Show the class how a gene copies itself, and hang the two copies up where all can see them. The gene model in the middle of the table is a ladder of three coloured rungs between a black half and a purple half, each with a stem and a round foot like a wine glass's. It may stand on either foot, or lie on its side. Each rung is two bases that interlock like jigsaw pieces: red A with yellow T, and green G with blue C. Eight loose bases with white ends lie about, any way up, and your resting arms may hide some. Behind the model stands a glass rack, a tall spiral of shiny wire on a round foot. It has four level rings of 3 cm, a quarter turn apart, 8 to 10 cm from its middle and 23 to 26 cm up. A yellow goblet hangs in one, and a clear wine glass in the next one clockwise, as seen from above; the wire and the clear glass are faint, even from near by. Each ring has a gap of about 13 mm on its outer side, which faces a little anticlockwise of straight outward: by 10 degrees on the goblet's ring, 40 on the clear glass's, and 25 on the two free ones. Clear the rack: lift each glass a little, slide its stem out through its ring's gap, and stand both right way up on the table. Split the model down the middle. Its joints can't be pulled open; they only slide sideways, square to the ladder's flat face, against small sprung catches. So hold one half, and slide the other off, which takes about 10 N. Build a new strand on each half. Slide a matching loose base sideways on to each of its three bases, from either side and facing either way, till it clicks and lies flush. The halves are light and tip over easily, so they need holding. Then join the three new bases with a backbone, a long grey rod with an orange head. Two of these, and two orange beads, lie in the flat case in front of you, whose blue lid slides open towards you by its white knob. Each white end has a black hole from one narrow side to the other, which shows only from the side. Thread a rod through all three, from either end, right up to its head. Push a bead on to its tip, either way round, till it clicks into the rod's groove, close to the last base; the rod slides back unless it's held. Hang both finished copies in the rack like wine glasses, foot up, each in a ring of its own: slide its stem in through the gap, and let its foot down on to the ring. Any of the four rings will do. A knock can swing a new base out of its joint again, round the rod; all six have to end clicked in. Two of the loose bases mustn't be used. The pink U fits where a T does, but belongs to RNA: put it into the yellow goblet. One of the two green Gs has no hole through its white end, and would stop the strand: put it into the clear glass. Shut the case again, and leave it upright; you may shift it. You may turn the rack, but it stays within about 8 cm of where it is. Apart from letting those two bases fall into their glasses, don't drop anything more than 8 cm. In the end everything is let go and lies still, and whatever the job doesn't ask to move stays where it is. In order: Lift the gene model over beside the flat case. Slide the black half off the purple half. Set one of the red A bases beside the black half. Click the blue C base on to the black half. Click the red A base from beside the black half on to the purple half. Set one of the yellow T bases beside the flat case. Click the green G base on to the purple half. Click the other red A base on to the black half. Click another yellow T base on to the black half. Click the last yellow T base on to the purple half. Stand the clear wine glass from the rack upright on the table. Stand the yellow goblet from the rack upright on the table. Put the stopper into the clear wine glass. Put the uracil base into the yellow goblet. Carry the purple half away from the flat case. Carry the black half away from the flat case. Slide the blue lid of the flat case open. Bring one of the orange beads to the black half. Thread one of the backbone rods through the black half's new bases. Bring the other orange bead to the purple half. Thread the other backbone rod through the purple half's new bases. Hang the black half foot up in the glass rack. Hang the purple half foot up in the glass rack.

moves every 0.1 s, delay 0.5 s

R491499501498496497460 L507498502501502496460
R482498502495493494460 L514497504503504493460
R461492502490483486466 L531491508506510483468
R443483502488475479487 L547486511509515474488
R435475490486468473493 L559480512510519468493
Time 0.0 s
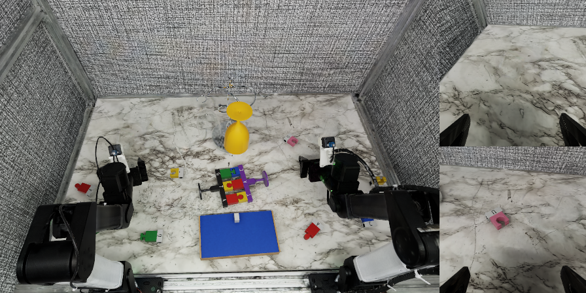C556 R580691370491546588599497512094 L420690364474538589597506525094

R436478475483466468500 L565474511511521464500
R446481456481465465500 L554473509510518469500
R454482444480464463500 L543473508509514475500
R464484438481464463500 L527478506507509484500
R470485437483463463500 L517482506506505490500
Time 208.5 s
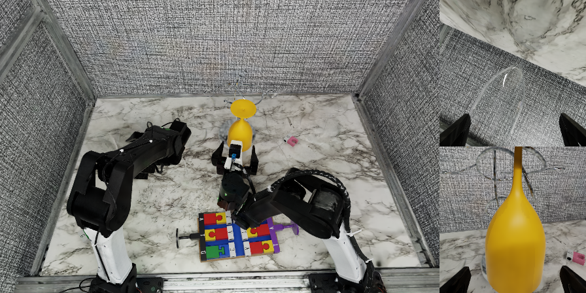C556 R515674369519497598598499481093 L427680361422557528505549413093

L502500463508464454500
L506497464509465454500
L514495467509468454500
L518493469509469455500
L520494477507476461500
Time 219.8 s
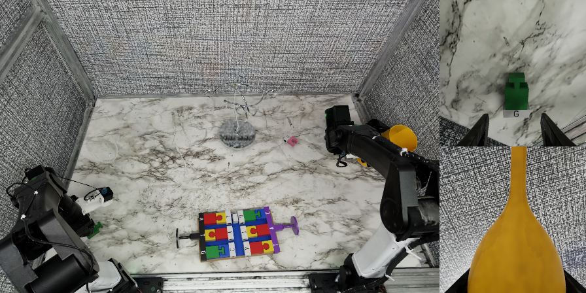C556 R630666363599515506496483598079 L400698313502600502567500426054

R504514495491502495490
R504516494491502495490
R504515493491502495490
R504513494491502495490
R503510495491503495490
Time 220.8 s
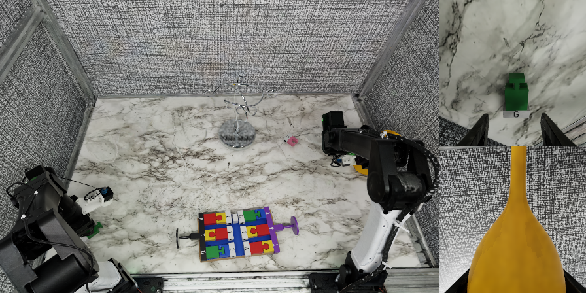C556 R632677368599514504497492600079 L400698313503600502567500426054

R503504496494501498490
R502503497496501499490
R501503498
R500503498
R499503500
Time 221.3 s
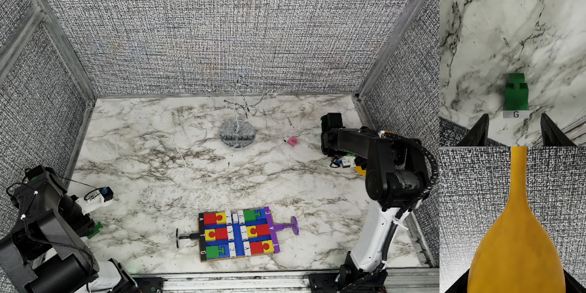C556 R633678367599511502499495600079 L400698313503600502567500426054

R499503500
R499502500
R499502501
R500502501
R499502501
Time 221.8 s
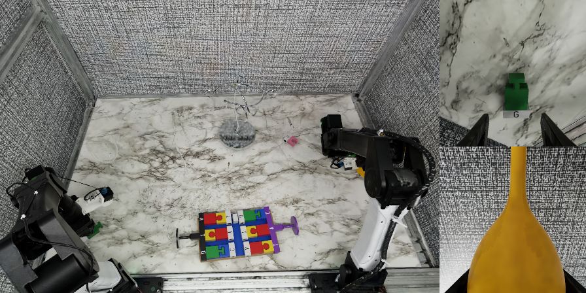C556 R633678366600509500500499600079 L400698313503600502567500426054

R499502501
R500502501
R500502501
R500502501
R500502501
R500502501
R500502501
R500502501
hold
L500508499
L500514499
L501518498
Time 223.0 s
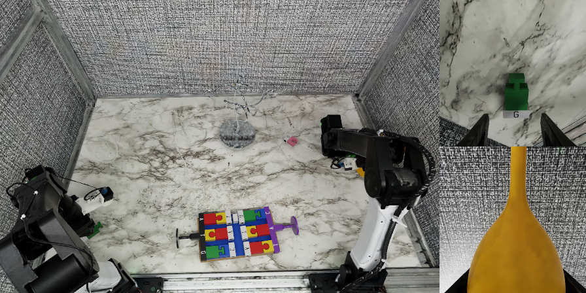C556 R633678366600509500500500600079 L400698313503600502567500426054

L501518498
L499515500
L499513501
L499512500
L499512499
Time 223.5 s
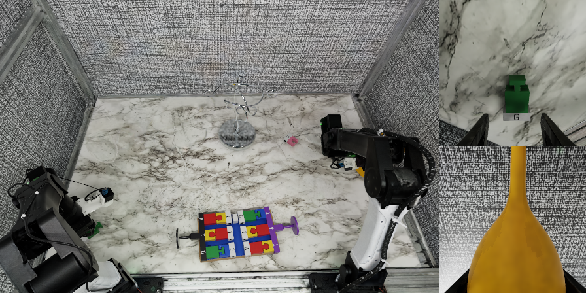C556 R633678366600509500500500600079 L400700312503600502567499426054

L500512499
L499511499
L500508499
L499505500
L500504499
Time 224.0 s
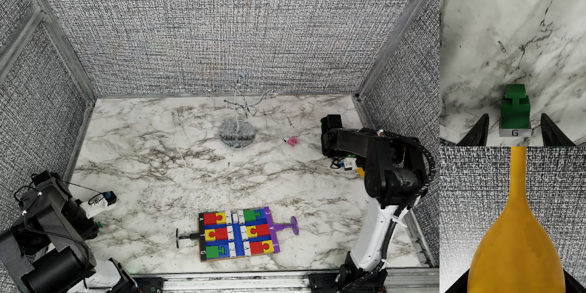C556 R633678366600509500500500600079 L400705312503600502567500426054

L501503498
L501503498
L501503497
L501503498
L500502498
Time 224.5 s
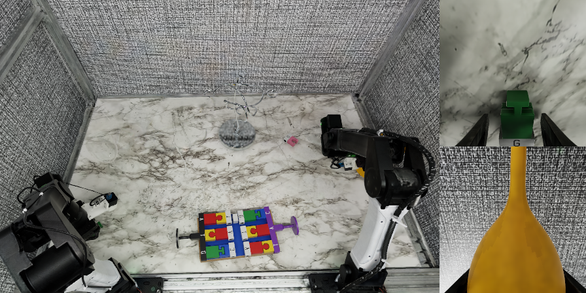C556 R633678366600509500500500600079 L400707313502600503567500426054

hold
hold
hold
hold
hold
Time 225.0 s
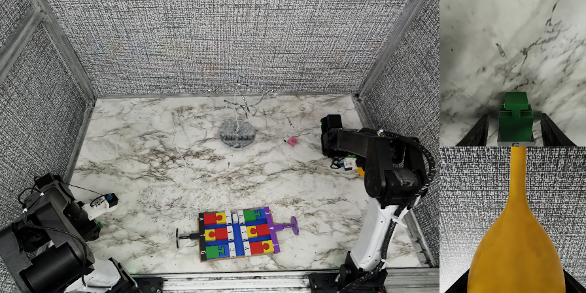C556 R633678366600509500500500600079 L400708312502600502567500426054

R500501499500500501515 L500500500500500500460
R500501499500500501515 L500500500500500500460
R500500499500500500512 L500500500500500500465
R500493499500501497500 L500500500500500500471
R500491499500501496500 L500500500500500500471
R500491499500501496500 L500500500500500500471
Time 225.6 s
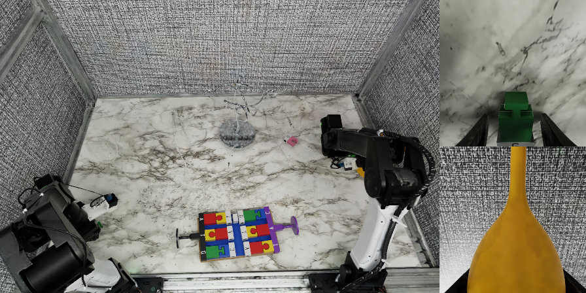C556 R633679366599510500500500600082 L400708312502600503567500426035

R500491500500501496500 L500494500
R500491501500500496500 L500489500
R496491501500499496500 L500476506503496502490
R491493501501498497500 L498462513506492504490
R486494500500497498500 L496447529515482507490
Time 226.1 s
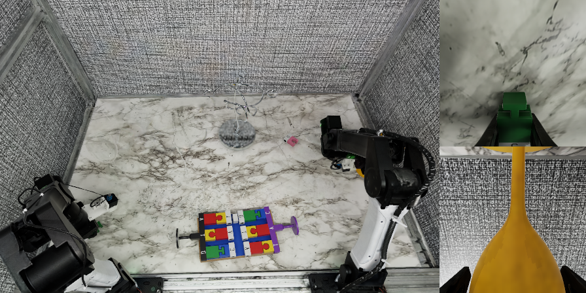C556 R633681366599514501499500600093 L400708312502600502567500426030

R480494500500495499500 L498440541521473509490
R474494500500493499500 L504439547527466506490
R471493500501493499500 L508440549531461503490
R467493499502492501500 L510442548534459498490
R464493499502491503500 L512442549538458494490
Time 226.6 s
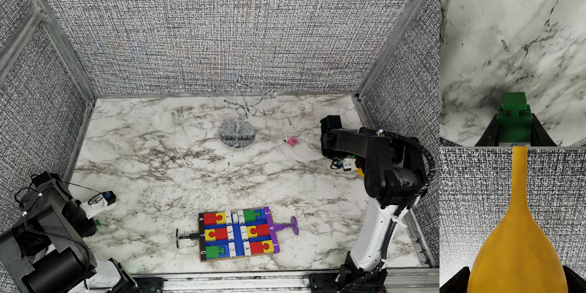C556 R632680366599510501499500600093 L399700315499600507571506430030

R467498500505496513500 L513439550541460489490
R470504501508500523500 L515435550544461486490
R475514504511507534500 L517432547545465482490
R475530503511511542500 L519428544545468480490
R472543507511515546500 L515436535538474482490
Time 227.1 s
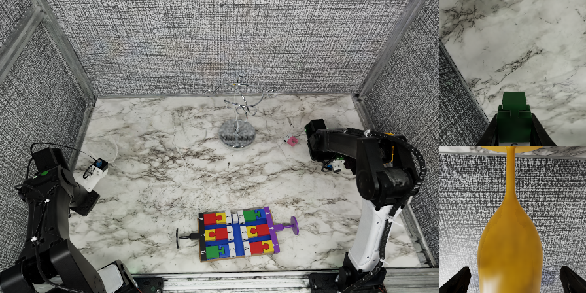C556 R622679367599509510490500599093 L403683329486594532590525463029

R467551511512517549500 L511445528532480484490
R461552516512518550500 L503458520523486490490
R456550518513519551500 L499466516517491495490
R450542521512520552500 L498471513513495499490
R445537524512520552500 L498473511512497501490
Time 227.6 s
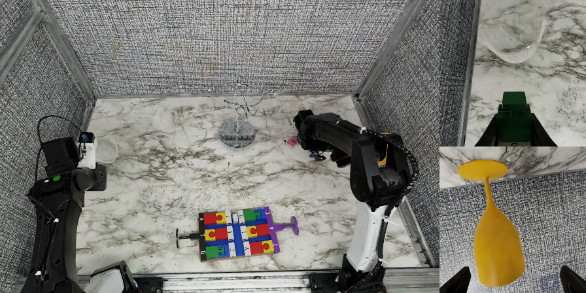C556 R610680373591540512496479598093 L412665343481575564598512515030

R439529526511520553500 L498473511511498502490
R435523527510520554500 L498473510511498502490
R433514528508519554500 L498476509509498503490
R432507528506518553500 L497481506507499503490
R441502521504514545500 L498490503504499502490
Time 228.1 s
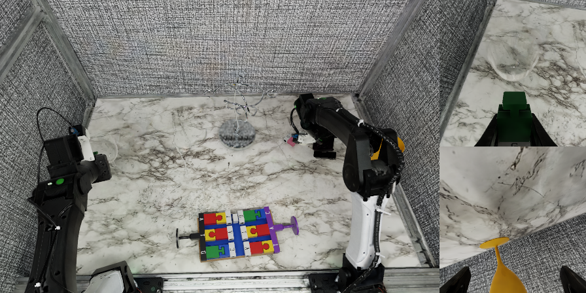C556 R597693384559581508531469590093 L413661346481569569596500527030

R451499514502510537500 L498498501
R464499506500506526500 L498501499
R475499504500503518500 L499503499
R482499502500502512500 L500503499
R487499501500501510500 L500503499
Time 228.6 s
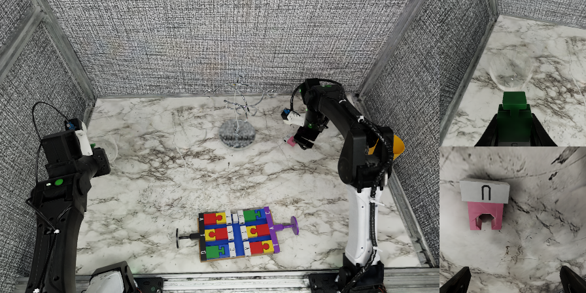C556 R581697395515598512562482577093 L413655349479562575596499527030

R489499502500500508500 L500503499
R489499501500500508500 L500503499
R491499502500500507500 L500502499
R493499501500500505500 L500503499
R496500501 L500503499
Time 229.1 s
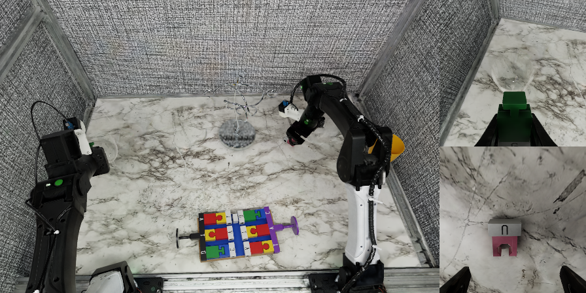C556 R573697397495599512569495572093 L412654349478561576596499528030

R498500501 L501503499
L501503499
L501502499
L500503499
L500503499
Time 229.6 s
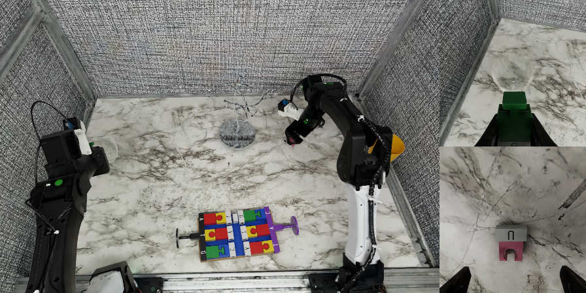C556 R571697397489599511570500572093 L412654349478561576596499528030

L500502499
L501502500
hold
hold
L498502508
L495503516
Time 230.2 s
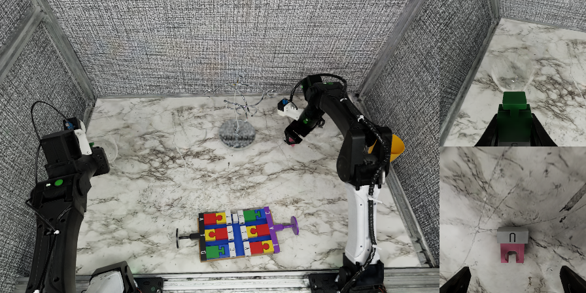C556 R570697397488599511570500572093 L412654349478562576596499528030

L492503530
L489499541
L491489536504500501490
L490485537506500502490
L490484535507500502490
L490486535506500501490
L492494529505500501490
L494498522505500501490
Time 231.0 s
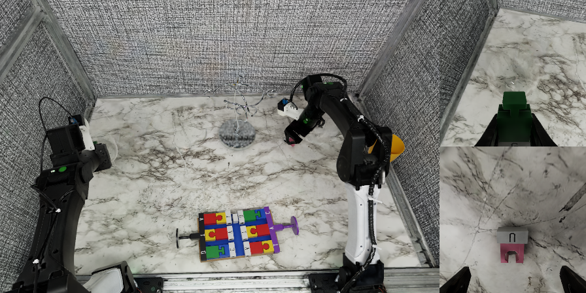C556 R570697397488599512570500572093 L411660355479567572596499528030

L496497516505500501490
L497500512504500501490
L498504509
L498507507
L498510505
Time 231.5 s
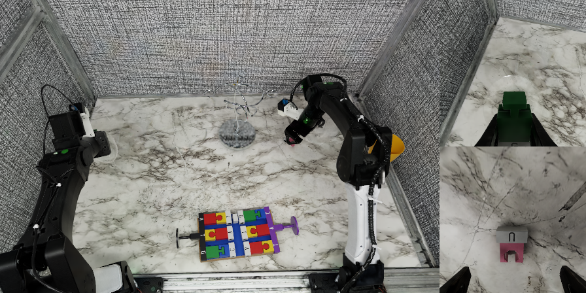C556 R570697397488599512570500572093 L408660365479565573596499528030

L499507505
L499506505
L499506505
L499508505
L499507504
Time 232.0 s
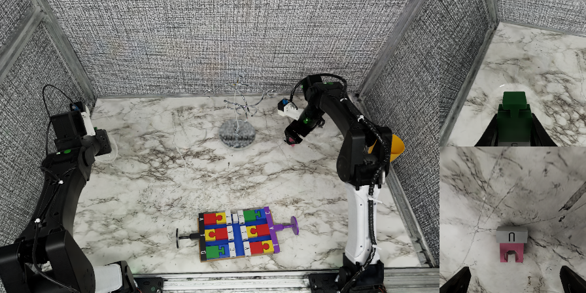C556 R570697397489599512570500572093 L407662368478563575596499528030

L499504504
L499501504
L499501504
L499501504
L499501503
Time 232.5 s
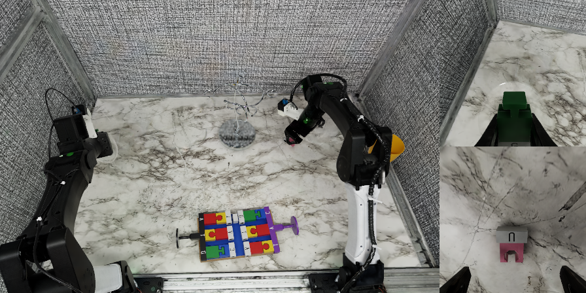C556 R570697397489599512570500572093 L407665368478563575596499528030

L499500502
hold
hold
hold
hold
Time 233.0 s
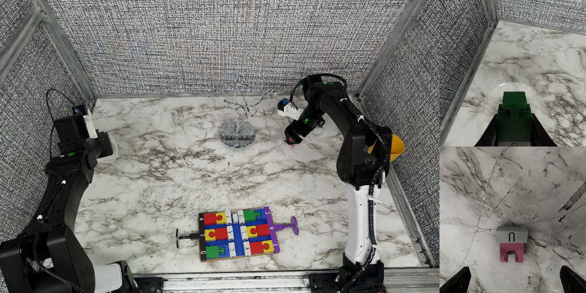C556 R570697397489599512570500572093 L407665369478562575596499528030

R499507499500500500461
R498513499500501500461
R497517497500501500477
R498518498
R498514501
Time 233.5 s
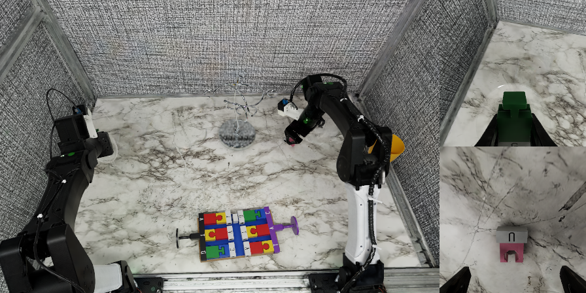C556 R570697397489599512570500572093 L407665369478562575596499528030

R498509504
R498509503
R498511501
R497513500
R497512500
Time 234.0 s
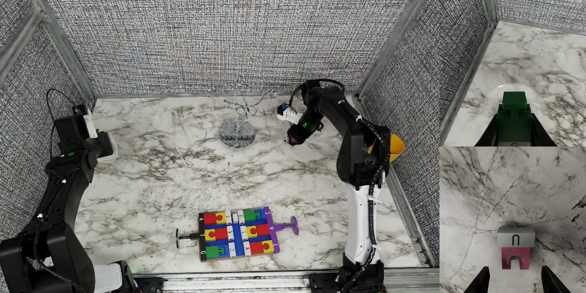C556 R571702396489599510570501571054 L407665369478562575596499528030

R497510500
R498508500
R497506499
R497506499
R498505499
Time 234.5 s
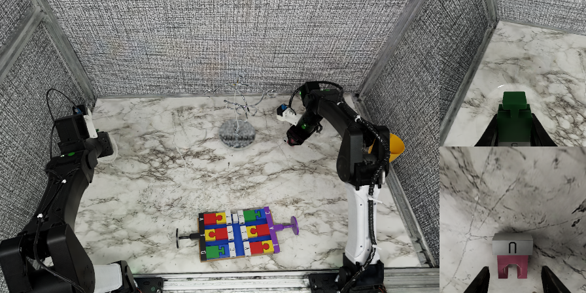C556 R571704397489599512571500571054 L407665369478562575596499528030

R497505499
R498505498
R498504498
R499502499
hold
hold
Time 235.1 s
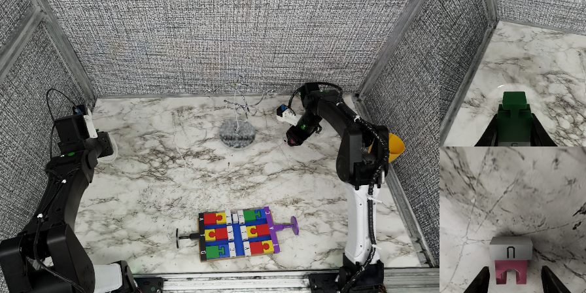C556 R571705397489599512571500571054 L407665369478562575596499528030

hold
hold
R500499500500500500460 L500500500500500500517
R500499500500500500460 L500500500500500500517
R500499500500500500464 L500500500500500500515
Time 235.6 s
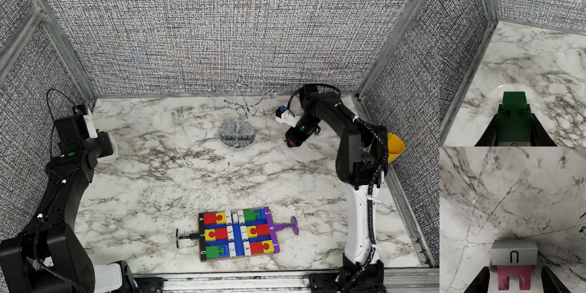C556 R570706397489599512571500571054 L407665369478562575596499528030

R500499500500500500471
R500499500500500500471
R500499500500500500471
R500495500
R500490500
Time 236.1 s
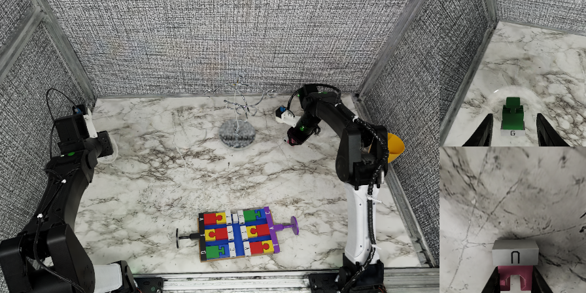C556 R570706397489599512571500570030 L407665369478562576596499528045

R504477499501502500490 L501495497
R508464500503504500490 L502489495
R521447498508510501490 L503478490
R533432497514516501490 L504468485
R546419491520522501490 L510470479497502500500
R554416489523526501490 L515478475493504500500
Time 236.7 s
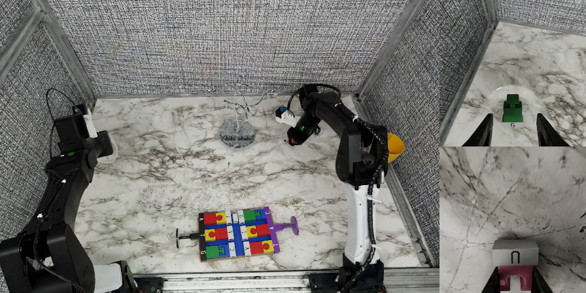C556 R570706397489599511571500570030 L407665369478562576596499528045

R554423486525528502490 L528508467483510499500
R552430483526528502490 L539533461474515498500
R549438476526529502490 L550550451468520498500
R549439472528529502490 L552554444465522498500
R547440467530530502490 L548552436464523499500
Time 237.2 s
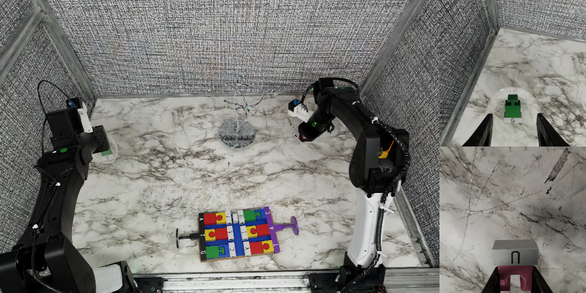C556 R581688391491597522583495556029 L408654366478561576596500528045

R547441463532531502490 L545551429462523499500
R544447458534532502490 L534541435468519499500
R542452454535532502490 L526532444473515499500
R538460452536532501490 L514522460482510499500
R536463452538531501490 L509515472488506500500
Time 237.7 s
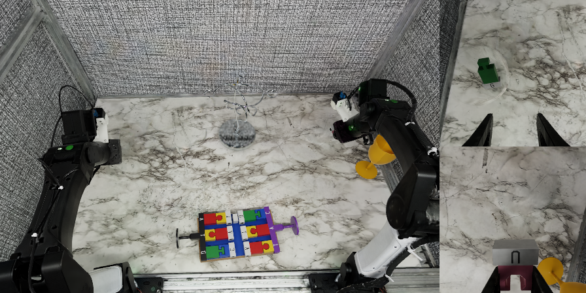C556 R601669376502589546597488520029 L424665354495582556600503505045

R529468464533526500490 L505511480491504500500
R523471476528520499490 L505509483493503500500
R516472493520512498490 L504509485494502500500
R511477501515507497490 L504508486494502500500
R508479505511504497490 L503507488495501500500
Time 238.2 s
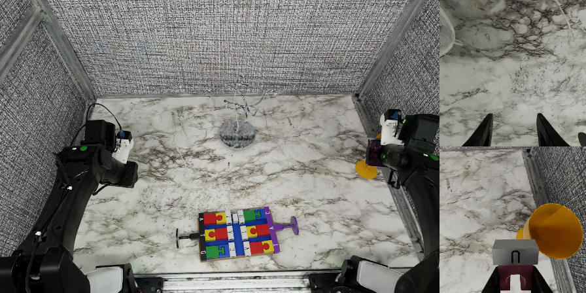C556 R614660354520572567598491480029 L433674340503594535599501488045

R507480504509503496490 L502503492
R506481503508502496490 L500502496
R506481503508502496490 L500500498
R505483503507502496490
R504487502505501497490
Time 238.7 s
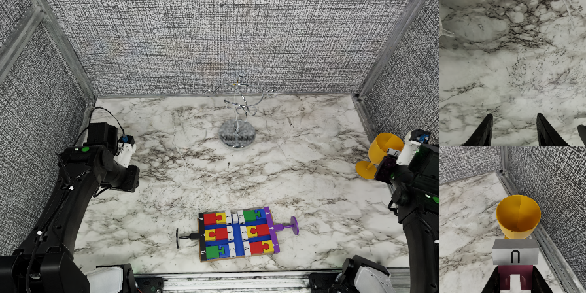C556 R620657344533558574592500460029 L434676337504595530599500486045

R503493501503501498490
R501498500
hold
hold
R499503499
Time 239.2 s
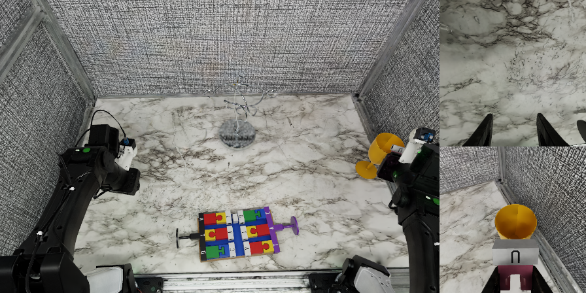C556 R621653345536552578591500458029 L434677335504596528599500486045

R499503500
R499502500
hold
hold
R504501507
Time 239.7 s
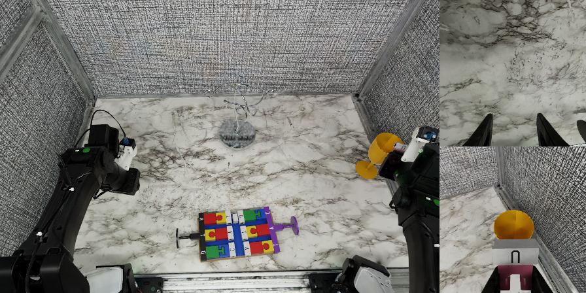C556 R622652345537550578591500458029 L434676335504596528599500486045

R507502515
R513501528
R517496538
R515489532503500499490
R515484532505499498490
R514479531507499497490
R515482532506499498490
R512492526504499499490
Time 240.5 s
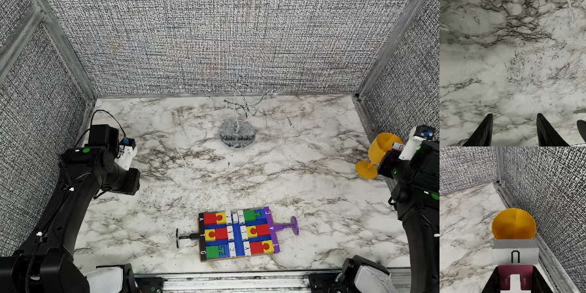C556 R623656349536554576591499458029 L434676335504596528599500486045

R508497520504499499490
R505496514504499499490
R503497511504499499490
R501500508503499499490
R500505506
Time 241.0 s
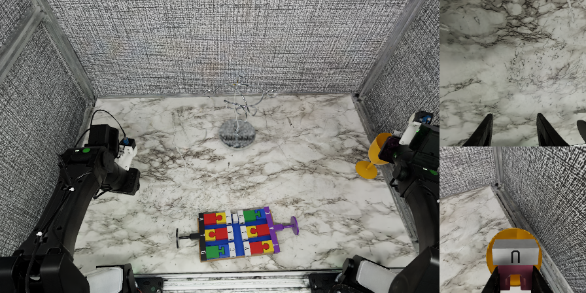C556 R629657361536555576590499457029 L434676335504596528599500486045

R500510504
R500509503
R500508503
R500508504
R500509503
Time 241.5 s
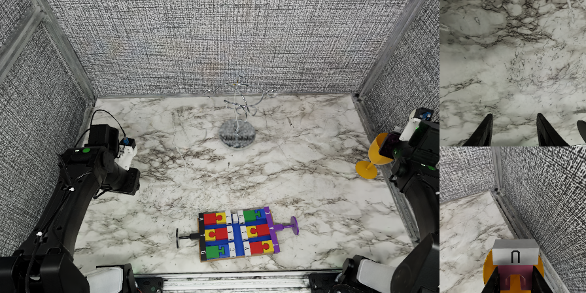C556 R631657364537552577590499457029 L434676336504596528599500486045

R500507503
R499504503
R499501504
R499502503
R500503503
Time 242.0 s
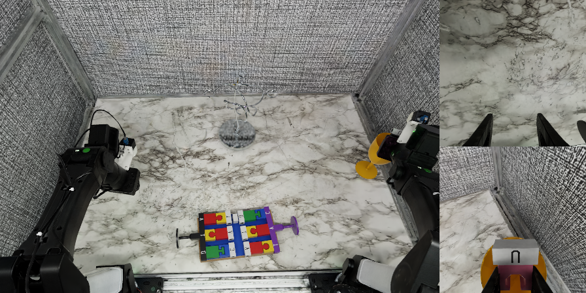C556 R631660364537552577590499457029 L434676336504596528599500486045

R500503502
R499502502
hold
hold
hold
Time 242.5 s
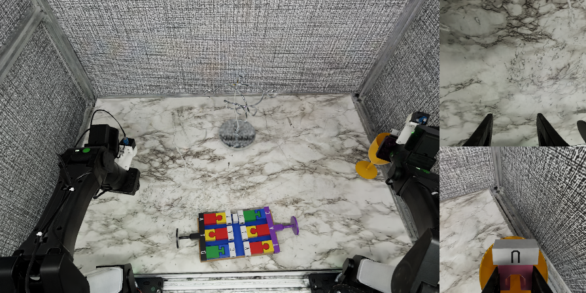C556 R631661364537551577590499457029 L434676336504596528599500486045

R500500500500500500517
R500500500500500500517
R500500500500500500515
hold
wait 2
L509499503500504500500
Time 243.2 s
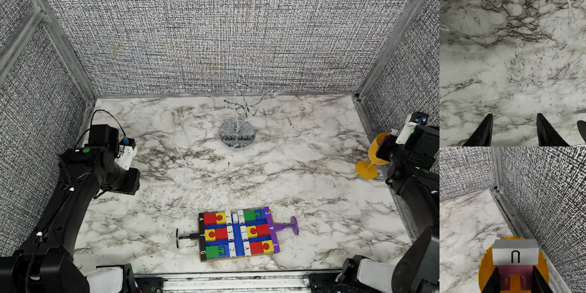C556 R631661365537551577590499457044 L434676336504596528599500486045

L519499506499508500500
R499496497 L541498510497516501500
R498491495 L557497515496522501500
R495481490 L570497512495526502500
R493471486 L573498506494526502500
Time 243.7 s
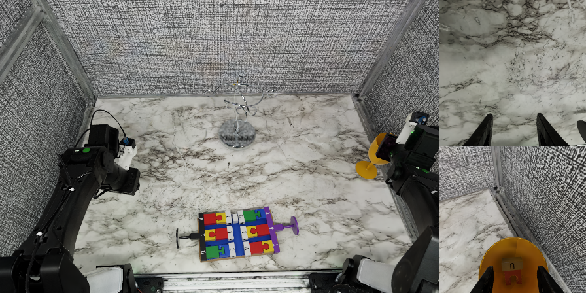C556 R631661365537551577590499457045 L434676336504596528599500485045

R487465483499498500500 L574500496494526503500
R482467483496496501500 L573502491494525504500
R466490480486490503500 L571505482494524505500
R451511477477484505500 L569506477495523505500
R438529470469478506500 L566508470495523506500
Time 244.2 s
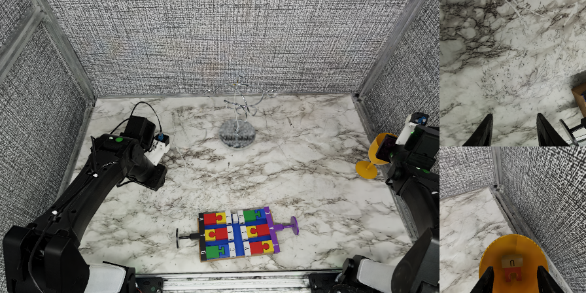C556 R630660363537553577590499457045 L459676340511597522588500453045

R434537463464475506500 L564508466495522506500
R435540459463473505500 L560510460496522506500
R436541457462472504500 L557511455496521507500
R441543456462473504500 L552513450497521507500
R445543455462473503500 L550513447498521507500
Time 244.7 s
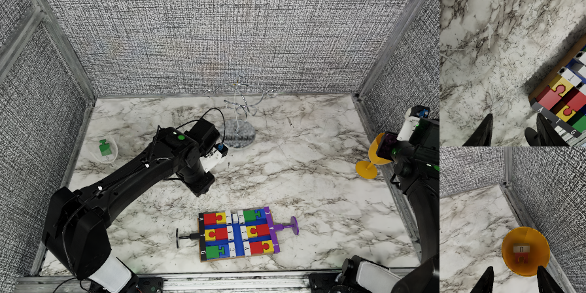C556 R618655358526563573595498468045 L491677333514598512564500423045

R459531460469478502500 L542516446498519507500
R470520466476483501500 L538517446499518507500
R484507475486489500500 L525523460499513506500
R491500483492493500500 L516528473499508506500
R496497488495495500500 L506527489499503504500
